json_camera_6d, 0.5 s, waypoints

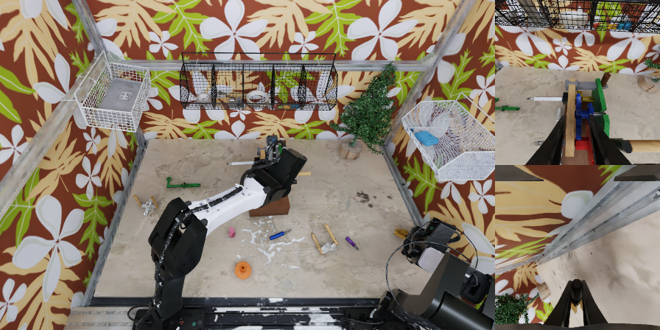R 569 252 874, 42 5 91, -41 90 14, 14. L 73 -12 849, -7 -39 92, 100 -6 5, 30. Camera 874, 0 -64 -77
{"right": {"position": [0.569, 0.252, 0.874], "rotation": [0.811, 0.428, -0.398, -0.406, 0.903, 0.143], "gripper": 0.014}, "left": {"position": [0.073, -0.012, 0.849], "rotation": [-0.037, -0.919, -0.392, 0.997, -0.062, 0.052], "gripper": 0.030}}

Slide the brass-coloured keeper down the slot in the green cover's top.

{"right": {"position": [0.457, 0.178, 0.904], "rotation": [0.990, -0.127, 0.069, 0.126, 0.992, 0.010], "gripper": 0.000}, "left": {"position": [0.073, -0.012, 0.849], "rotation": [-0.038, -0.919, -0.393, 0.997, -0.063, 0.052], "gripper": 0.030}}
